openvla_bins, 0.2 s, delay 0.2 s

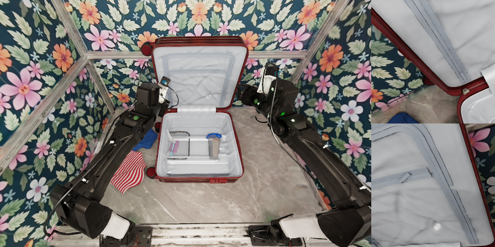R 242 -143 633, -23 -62 75, 92 11 38, 56. L -119 -109 674, 2 -46 89, 88 43 21, 56. Camera 805, 0 -63 -77

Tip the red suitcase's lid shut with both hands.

131 107 128 134 148 119 148 120 102 121 137 143 103 149
